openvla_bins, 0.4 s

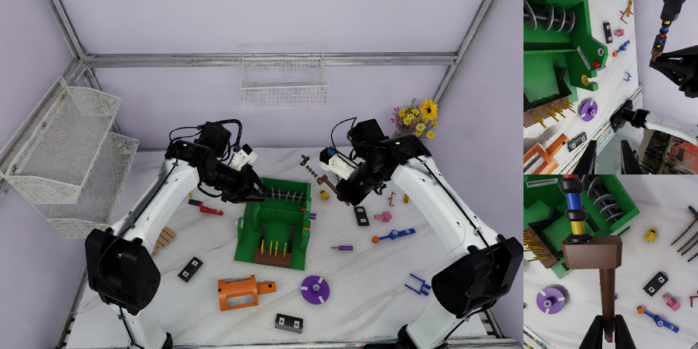R 213 55 795, -22 41 89, 70 -56 44, 9. L 3 53 761, 78 39 48, 61 -38 -69, 22. Camera 878, 0 -64 -77

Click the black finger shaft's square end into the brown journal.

166 123 135 119 134 93 0 128 128 128 128 128 128 59
